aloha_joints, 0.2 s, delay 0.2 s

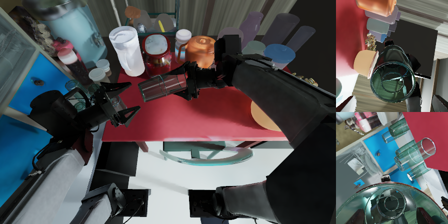R joints 2 94 73 -37 -68 58, 355 -9 234, 16 93 -32, -47 -22 -86, 62. L joints 20 62 26 25 73 -95, 290 112 239, 59 -81 -5, 25 12 96, 91. Camera 55 -5 553, 50 1 -86, 1 -100 -1
[0.343, 1.086, 0.462, 0.432, 1.281, -1.663, 0.99, 0.041, 1.644, 1.271, -0.652, -1.185, 1.018, 0.68]

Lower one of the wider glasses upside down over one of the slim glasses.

[0.217, 1.187, 0.476, 0.580, 1.109, -1.753, 1.00, 0.041, 1.644, 1.271, -0.652, -1.181, 1.018, 0.23]
